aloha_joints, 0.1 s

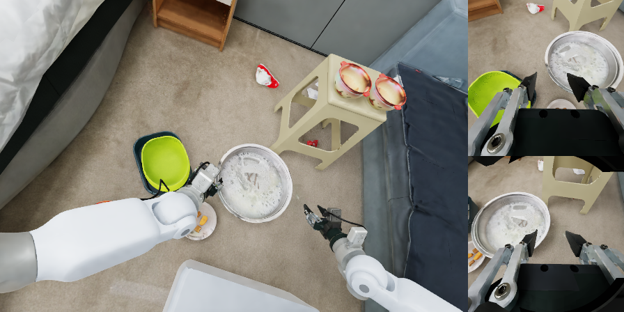R joints -4 34 -71 114 87 -5 44, 488 -135 258, 69 22 -69, 31 -95 0, 57. L joints 10 -14 64 -116 -81 8 -27, 465 255 273, 68 -22 -70, -30 -95 0, 60. Camera 194 302 1025, 43 -11 -90, 29 -92 26
[0.177, -0.236, 1.110, -2.031, -1.408, 0.132, -0.473, 0.59, -0.063, 0.597, -1.245, 1.984, 1.518, -0.093, 0.768, 0.56]

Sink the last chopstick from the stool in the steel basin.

[0.177, -0.236, 1.110, -2.031, -1.408, 0.132, -0.473, 0.59, -0.059, 0.569, -1.246, 2.005, 1.515, -0.098, 0.755, 0.59]
